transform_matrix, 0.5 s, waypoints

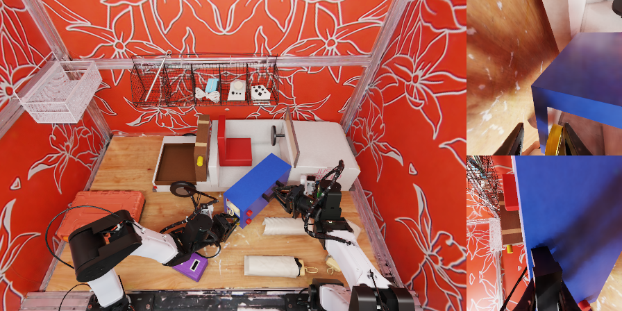R 303 -190 179, 62 73 -29, -20 -20 -96, 21. L 249 -52 68, 55 -73 -40, 24 -32 92, 40. Camera -127 -54 874, 65 1 -76, 0 -100 -1
right matrix: 0.757 -0.202 0.622 0.303 -0.653 -0.204 0.729 -0.190 -0.021 -0.958 -0.286 0.179; gripper: 0.021
left matrix: 0.798 0.235 0.555 0.249 0.603 -0.318 -0.732 -0.052 0.004 0.918 -0.396 0.068; gripper: 0.040

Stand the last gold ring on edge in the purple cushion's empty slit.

right matrix: 0.755 -0.202 0.624 0.303 -0.656 -0.202 0.728 -0.190 -0.021 -0.958 -0.284 0.179; gripper: 0.000
left matrix: 0.782 0.177 0.598 0.250 0.624 -0.224 -0.749 -0.054 0.001 0.958 -0.285 0.081; gripper: 0.044
